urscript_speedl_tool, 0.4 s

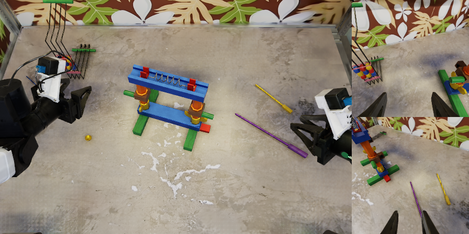R 271 555 280, -55 48 68, 80 8 59, 31. L -250 564 390, 38 37 85, 92 -2 -40, 61. Camera 720, -1 88 48, 100 1 0

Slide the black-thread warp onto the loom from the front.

speedl(in_tool([0.000, 0.002, 0.001, 0.00, -0.01, 0.00]), a=5) # right
rq_move(169) # right
speedl(in_tool([-0.022, -0.103, 0.083, 0.35, 0.03, -0.13]), a=5) # left
rq_move(88) # left
